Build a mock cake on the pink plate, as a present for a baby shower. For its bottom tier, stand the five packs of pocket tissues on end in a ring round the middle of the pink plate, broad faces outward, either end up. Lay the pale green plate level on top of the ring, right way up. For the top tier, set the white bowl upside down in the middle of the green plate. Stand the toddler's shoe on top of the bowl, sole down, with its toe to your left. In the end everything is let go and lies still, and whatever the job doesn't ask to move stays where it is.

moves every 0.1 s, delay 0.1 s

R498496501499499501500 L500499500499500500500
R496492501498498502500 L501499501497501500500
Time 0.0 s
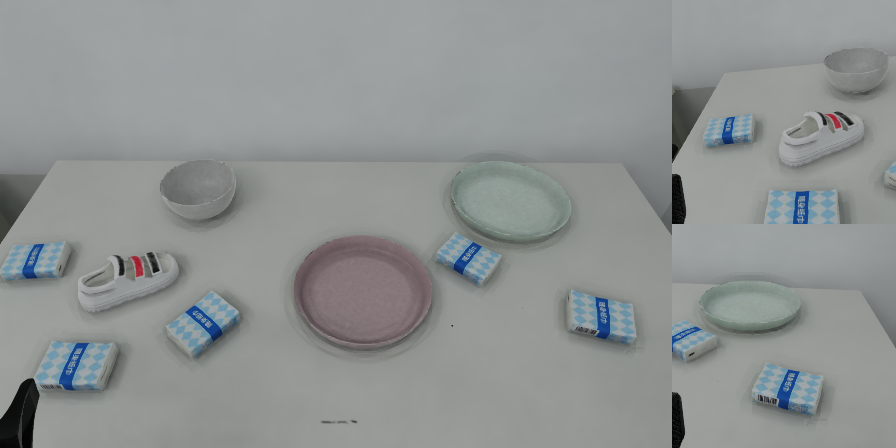C545 R581594292502520598600497499094 L428590292489523597599510509094

R490480505495496505500 L502496503493502501500
R484467509492494507500 L503493506490503502500
R485466509494494507500 L503487506493503502500
R483467512493493506492 L504481508494504502500
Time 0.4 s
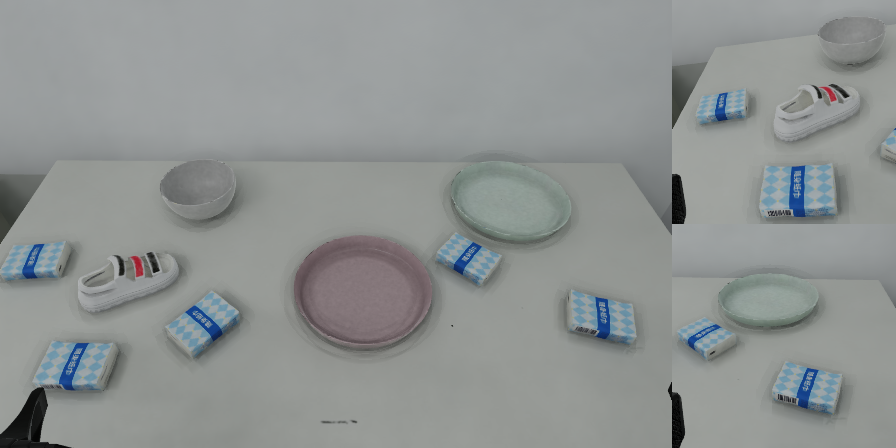C545 R577587294495527596600504504094 L429593292490534594599512506094

R480468515491492507492 L505481510492504502500
R476465518490491508500 L505481511491504502500
R474465521491491508495 L505481513490505502500
R472468522491491508495 L506483515490505503500
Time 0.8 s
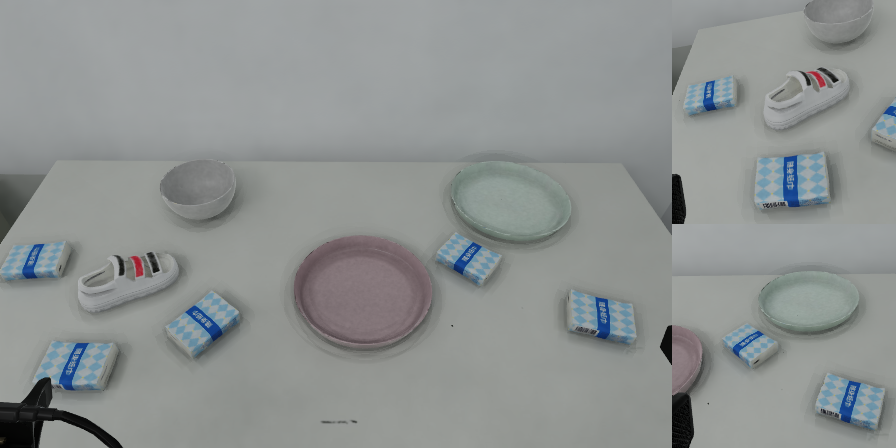C545 R570577299483537591598512513084 L430591295494545589599514500094

R472470523491491508500 L506484516490506503500
R480477516493494506500 L505485512494504503500
R478479517494493506500 L505486513494505503495
R474479519493491506500 L506488515492505502495
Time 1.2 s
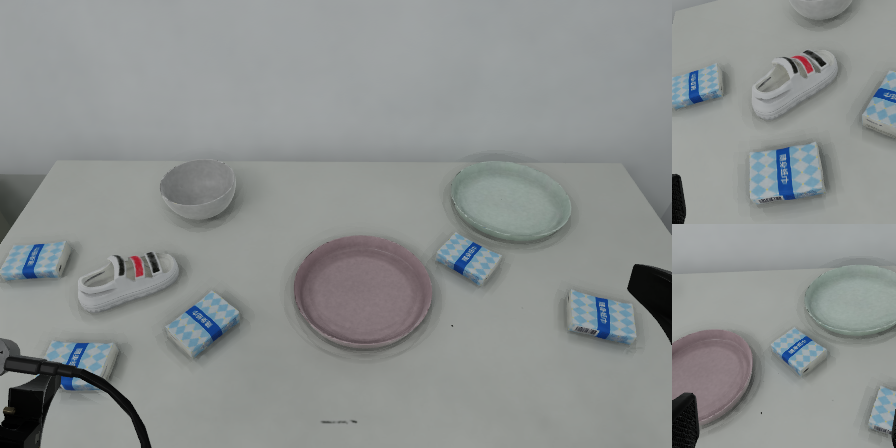C545 R563570305473544586596521519082 L431590298496555583598518493092

R469476523493490506500 L507488517491506502500
R475479516495492505500 L506488514494505501500
R473481516495492505492 L507489515494504500500
R469483518493491506492 L507491517492504500500
